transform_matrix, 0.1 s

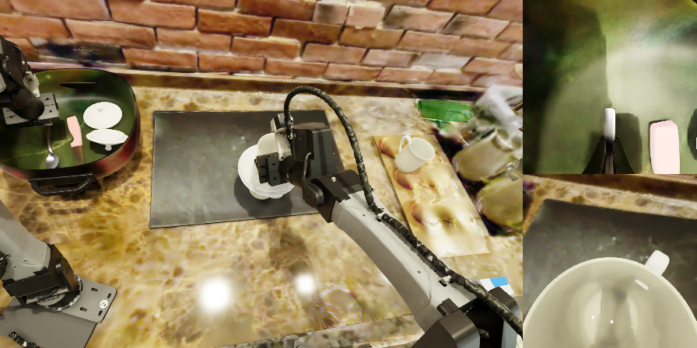R 386 -33 178, 59 42 -69, 58 -81 0, 81. L 348 555 82, 28 21 -94, 60 -80 0, 8. Camera 2 -4 710, 53 -2 -85, 25 -95 18
right matrix: 0.557 0.584 0.591 0.386 0.401 -0.812 0.424 -0.033 0.727 0.001 -0.686 0.178; gripper: 0.081
left matrix: 0.749 0.602 0.277 0.348 0.565 -0.798 0.208 0.555 0.347 0.001 -0.938 0.082; gripper: 0.008

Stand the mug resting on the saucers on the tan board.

right matrix: 0.560 0.583 0.588 0.387 0.400 -0.812 0.425 -0.033 0.725 -0.002 -0.688 0.194; gripper: 0.039
left matrix: 0.751 0.602 0.271 0.348 0.566 -0.798 0.207 0.555 0.341 -0.002 -0.940 0.084; gripper: 0.042
